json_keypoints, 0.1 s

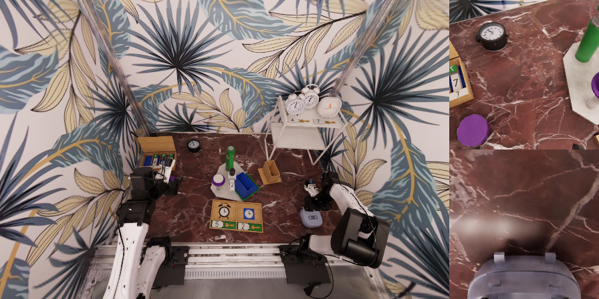R 189 -390 53, 0 0 -100, 6 -100 0, 45. L 259 263 250, 77 -28 -57, -35 -94 -1, 60. Camera -94 68 887, 62 -3 -79, -1 -100 3
{"right": {"points": [188.9, -389.8, 173.5, 187.2, -357.5, 53.4, 191.2, -422.8, 53.6]}, "left": {"points": [165.9, 296.4, 318.2, 244.9, 225.3, 249.6, 272.6, 300.2, 250.4]}}

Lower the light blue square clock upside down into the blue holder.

{"right": {"points": [191.0, -389.4, 185.7, 188.4, -363.4, 65.7, 191.7, -416.0, 65.8]}, "left": {"points": [165.9, 296.4, 318.2, 244.7, 224.9, 249.7, 272.7, 300.2, 250.4]}}
